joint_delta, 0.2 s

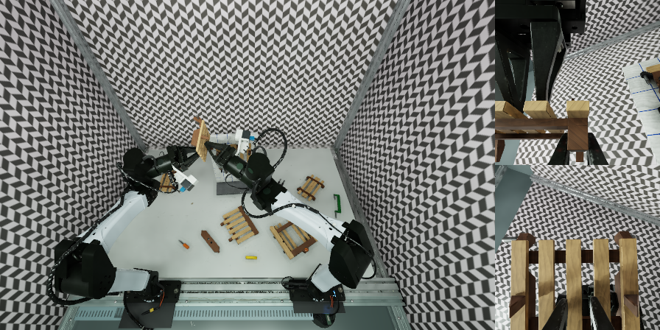R joints 45 88 74 29 -10 74, 334 66 438, 56 79 24, 39 0 -92, 18. L joints -8 80 61 36 60 98, 351 106 398, 35 -92 15, 40 1 -92, 13. Camera -113 -59 887, 63 1 -77, 0 -100 -1

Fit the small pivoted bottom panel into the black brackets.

R503513523496503499499 L500500500500499500487
